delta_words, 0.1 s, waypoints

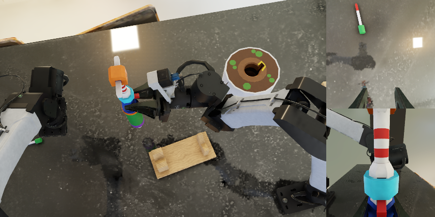R -130 589 268, -97 -20 -13, -13 -1 99, 30. L -370 726 276, -33 92 23, -6 -26 96, 39. Camera 844, -8 92 38, 100 8 0

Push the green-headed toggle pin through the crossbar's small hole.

R left 9 up 3 away 8 cw 2 tipleft 1 close 30 L left 72 down 56 near 19 tipnear 15 ccw 11 tipleft 4 open 1
